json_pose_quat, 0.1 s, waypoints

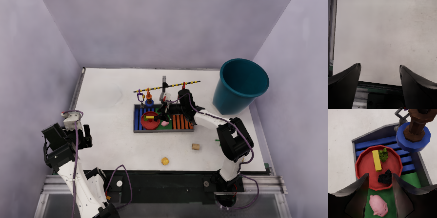R 346 31 115, 13 93 -35, 99 -16 -6, 36. L 174 376 190, 70 8 -71, 12 -99 0, 63. Camera -116 20 987, 49 -2 -87, 0 -100 2
{"right": {"position": [0.346, 0.031, 0.115], "rotation": [0.389, -0.637, -0.518, -0.417], "gripper": 0.036}, "left": {"position": [0.174, 0.376, 0.190], "rotation": [0.021, -0.924, -0.057, -0.379], "gripper": 0.063}}

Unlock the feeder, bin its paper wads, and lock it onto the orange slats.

{"right": {"position": [0.345, 0.040, 0.125], "rotation": [0.391, -0.611, -0.539, -0.428]}, "left": {"position": [0.185, 0.366, 0.204], "rotation": [-0.001, -0.907, -0.001, -0.421], "gripper": 0.064}}
